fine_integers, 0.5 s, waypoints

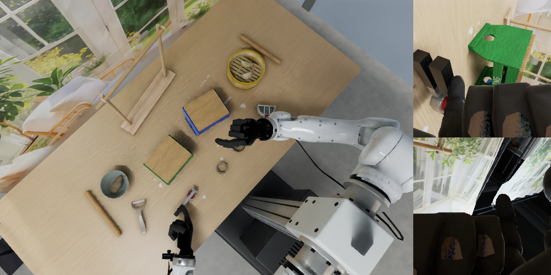R 351 -35 245, 31 85 -42, -40 -29 -87, 37, tips -11 -130 179, -4 -186 184, 3 -140 115, 13 -136 104, 23 -130 90. L 296 282 47, 57 2 -82, 52 -79 34, 51, tips -40 122 185, -38 194 187, -9 137 114, 2 136 103, 13 133 91. Camera 287 129 1130, 12 -16 -98, -75 -66 1
35078,-3539,24471,-19083,6256,-461,3668,-1120,-12965,17897,-385,-18649,18403,342,-13954,11453,1273,-13630,10371,2264,-13023,9044,29604,28188,4715,26848,9345,8539,5087,-3990,12193,18461,-3827,19369,18683,-866,13682,11375,198,13570,10312,1286,13263,9061

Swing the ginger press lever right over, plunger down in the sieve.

35971,-3283,24538,-18838,6463,146,3871,-1061,-12970,17891,-337,-18578,18381,342,-13954,11453,1276,-13630,10375,2262,-13023,9041,29513,28144,4953,26826,9394,8508,5340,-3966,12209,18459,-3790,19335,18682,-865,13682,11377,198,13570,10312,1286,13263,9061
